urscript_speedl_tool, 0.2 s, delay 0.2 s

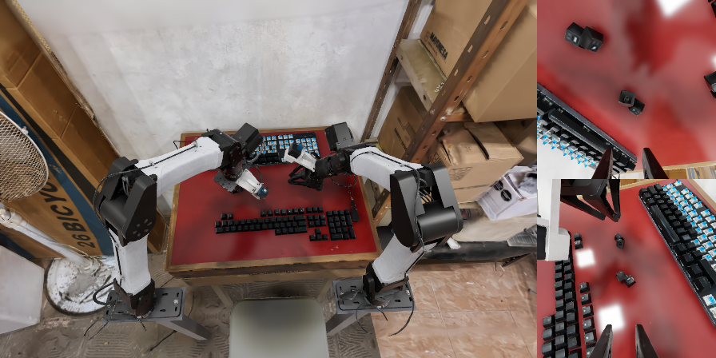R 63 748 487, -77 63 11, 20 7 98, 22. L -113 770 494, -5 96 27, -57 19 -80, 26. Camera 853, -1 84 54, 100 1 0

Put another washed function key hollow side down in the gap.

speedl(in_tool([0.000, -0.002, 0.001, 0.00, -0.01, -0.02]), a=5) # right
rq_move(200) # right
speedl(in_tool([0.016, 0.017, 0.039, -0.11, 0.02, 0.02]), a=5) # left
rq_move(186) # left
